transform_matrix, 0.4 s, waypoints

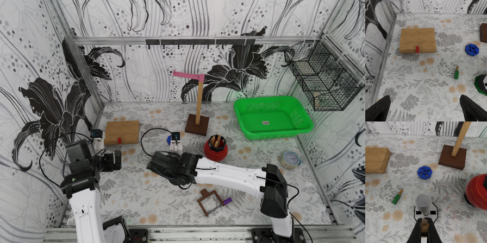R 264 95 202, 77 5 -64, 4 -100 -3, 10. L 245 357 240, 74 0 -67, 0 -100 0, 91. Camera -143 68 919, 63 0 -78, -1 -100 0
right matrix: 0.637 0.037 0.770 0.264 -0.003 -0.999 0.051 0.095 0.771 -0.034 -0.636 0.202; gripper: 0.010
left matrix: 0.673 -0.003 0.740 0.245 -0.001 -1.000 -0.003 0.357 0.740 0.001 -0.673 0.240; gripper: 0.091

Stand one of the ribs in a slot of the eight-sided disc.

right matrix: 0.639 0.029 0.769 0.265 0.005 -0.999 0.034 0.093 0.769 -0.018 -0.639 0.197; gripper: 0.000
left matrix: 0.673 -0.001 0.739 0.245 -0.001 -1.000 -0.001 0.357 0.739 0.000 -0.673 0.240
